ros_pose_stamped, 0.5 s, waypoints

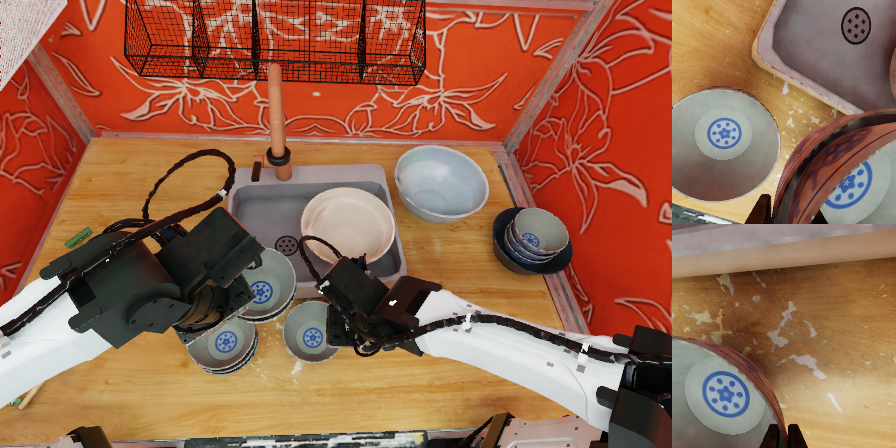R 206 -63 64, 22 21 -95, 1 -98 -22, 6. L 208 117 196, 34 -11 -94, 49 -83 27, 17. Camera 0 0 717, 56 -7 -83, -3 -100 7
right_pose: {position: {x: 0.2062, y: -0.0632, z: 0.0638}, orientation: {x: -0.988, y: 0.009, z: -0.109, w: 0.108}}
right_gripper: {position: 0.0057}
left_pose: {position: {x: 0.2083, y: 0.1166, z: 0.1962}, orientation: {x: 0.944, y: 0.277, z: 0.148, w: 0.102}}
left_gripper: {position: 0.0171}

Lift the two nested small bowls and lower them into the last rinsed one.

right_pose: {position: {x: 0.2052, y: -0.0677, z: 0.0499}, orientation: {x: -0.989, y: 0.017, z: -0.110, w: 0.098}}
right_gripper: {position: 0.0000}
left_pose: {position: {x: 0.2081, y: 0.1164, z: 0.1962}, orientation: {x: 0.944, y: 0.277, z: 0.148, w: 0.102}}
left_gripper: {position: 0.0000}
